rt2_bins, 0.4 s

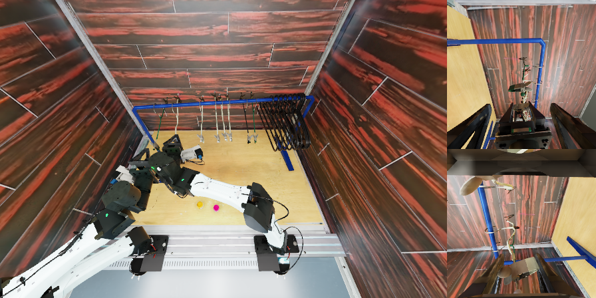R 352 138 348, 100 5 -4, -4 0 -100, 51. L 264 225 348, 100 7 2, -2 -2 100, 90. Camera -47 -63 796, 62 0 -79, -1 -100 0

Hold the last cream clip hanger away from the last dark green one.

0 128 127 125 123 131 127 140 129 120 122 132 132 115 3
